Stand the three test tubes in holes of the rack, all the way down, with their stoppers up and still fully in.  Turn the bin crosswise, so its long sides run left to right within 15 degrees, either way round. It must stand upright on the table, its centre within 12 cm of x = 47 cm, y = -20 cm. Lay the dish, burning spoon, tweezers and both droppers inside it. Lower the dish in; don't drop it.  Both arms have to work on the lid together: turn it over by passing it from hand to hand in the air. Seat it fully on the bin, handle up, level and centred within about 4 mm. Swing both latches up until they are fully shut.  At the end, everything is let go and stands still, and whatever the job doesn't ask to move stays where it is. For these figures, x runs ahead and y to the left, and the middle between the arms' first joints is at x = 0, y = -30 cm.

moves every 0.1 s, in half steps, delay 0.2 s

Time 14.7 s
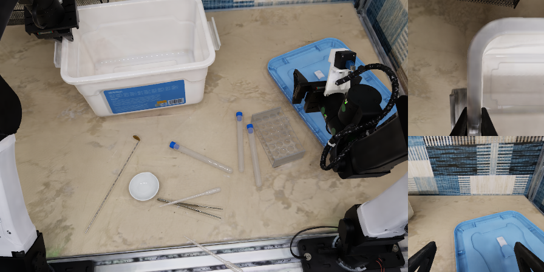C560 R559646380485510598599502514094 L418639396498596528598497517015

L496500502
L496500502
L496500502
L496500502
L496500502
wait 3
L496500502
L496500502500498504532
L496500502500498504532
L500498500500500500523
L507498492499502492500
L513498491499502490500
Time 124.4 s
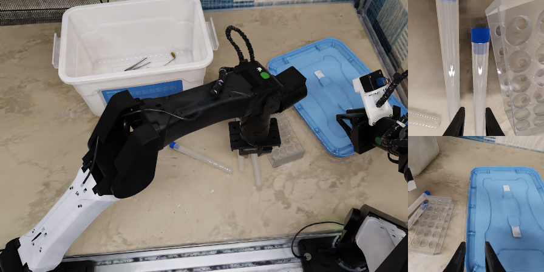C560 R570649351463554575589499545024 L524675340510599499599490506025

L510500503499498490500
L508506501499498492500
L506508498498498494500
L504502498498498494500
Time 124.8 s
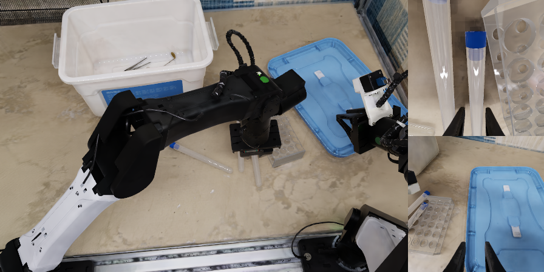C560 R570649351463554575589499545024 L525678341512599500599488506025

L504498498498498494500
L502498496496500496500
L502496496496500496500
L502496496496500496500
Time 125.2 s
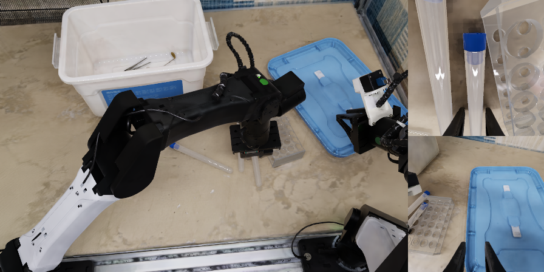C560 R570649351463554575589499545024 L525679341513599500599487506025

L502496496
L502496496
L502496496
L502498496
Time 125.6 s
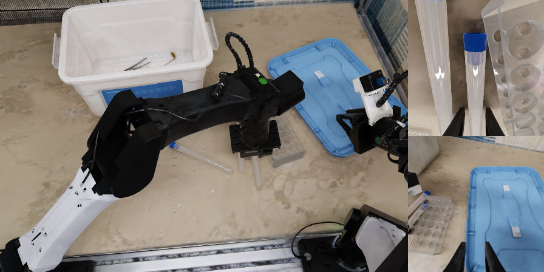C560 R570649351463554575589499545024 L525679341514599499599486507025

L500498498
hold
hold
L500498500500500500475
